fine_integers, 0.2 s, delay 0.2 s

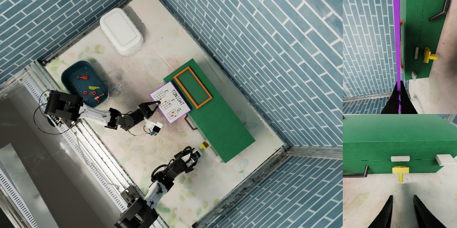R 373 -284 49, 84 -5 -53, -6 -100 0, 39. L 384 6 134, 99 -8 -12, -12 3 -99, 4. Camera 307 -181 1269, 8 10 -99, 77 -64 0
37259,-28360,4910,27244,-870,15011,3882,38376,615,13417,-12401,13730,-11937,378

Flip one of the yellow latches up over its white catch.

37314,-28300,5045,27262,-757,15056,3751,38381,622,13417,-12431,13715,-11969,0
